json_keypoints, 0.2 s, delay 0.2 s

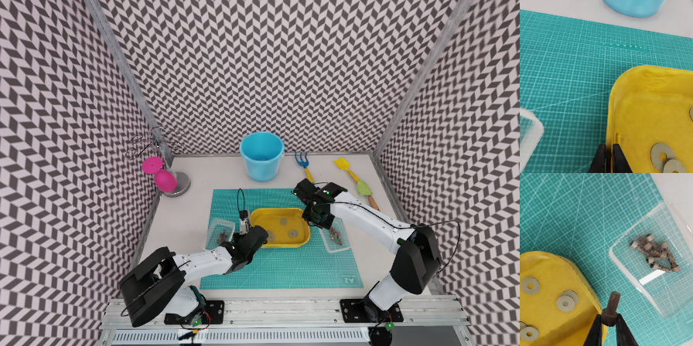R 279 -145 124, 20 -15 -97, -51 -86 3, 13. L 279 117 63, 78 -5 -62, 5 -99 15, 7. Camera -87 66 882, 63 1 -78, -1 -100 -2
{"right": {"points": [255.0, -126.5, 240.0, 287.4, -130.3, 123.3, 270.5, -159.0, 124.3]}, "left": {"points": [184.8, 123.0, 136.9, 279.6, 103.4, 64.8, 278.3, 129.9, 60.8]}}

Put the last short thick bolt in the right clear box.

{"right": {"points": [237.0, -185.0, 235.7, 267.7, -179.5, 118.9, 260.1, -207.4, 119.1]}, "left": {"points": [184.6, 123.0, 136.9, 279.3, 105.7, 64.4, 278.2, 127.6, 61.1]}}
